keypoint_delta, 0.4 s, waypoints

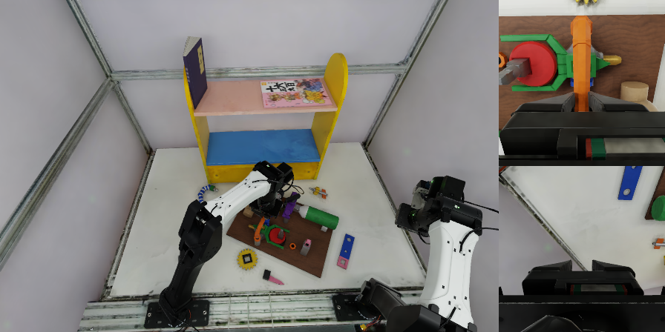R 473 658 323, 21 90 37, -89 2 46, 26. L 44 754 399, -1 100 0, -90 -1 44, 13. Camera 877, -1 76 65, 100 2 0

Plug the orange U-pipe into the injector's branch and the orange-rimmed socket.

R500500500504500498496500502 L499499500515500498491499509
